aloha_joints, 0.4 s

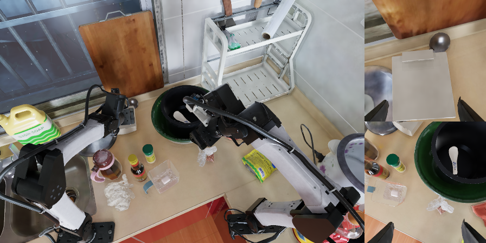R joints 36 74 88 -70 -3 -5, 242 -119 281, 41 38 -83, 67 -74 0, 78. L joints -21 99 67 -18 -19 -16, 443 201 118, 69 9 -72, 6 -100 -6, 79. Camera -112 -47 875, 55 -2 -83, -5 -100 -1
[-0.358, 1.736, 1.175, -0.316, -0.323, -0.275, 0.86, 0.628, 1.296, 1.534, -1.223, -0.053, -0.083, 0.85]

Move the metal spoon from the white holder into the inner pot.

[-0.351, 1.810, 1.255, -0.309, -0.352, -0.370, 0.87, 0.628, 1.296, 1.534, -1.223, -0.053, -0.083, 0.85]
